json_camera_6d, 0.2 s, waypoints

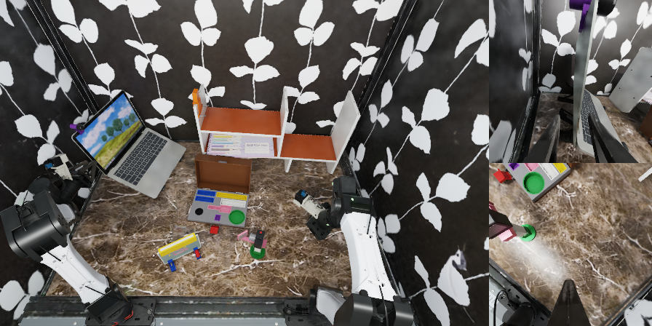R 210 201 790, -30 36 88, 71 -53 46, 0. L -581 2 909, 23 -76 61, 94 1 -34, 41. Camera 882, 2 -65 -76
{"right": {"position": [0.210, 0.201, 0.790], "rotation": [-0.635, -0.766, 0.095, 0.710, -0.532, 0.462], "gripper": 0.000}, "left": {"position": [-0.581, 0.002, 0.909], "rotation": [-0.247, -0.652, -0.717, 0.942, 0.013, -0.336], "gripper": 0.041}}

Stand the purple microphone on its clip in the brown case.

{"right": {"position": [0.210, 0.201, 0.790], "rotation": [-0.635, -0.767, 0.094, 0.710, -0.531, 0.463], "gripper": 0.000}, "left": {"position": [-0.575, -0.018, 0.906], "rotation": [-0.205, -0.638, -0.743, 0.937, 0.090, -0.337], "gripper": 0.040}}
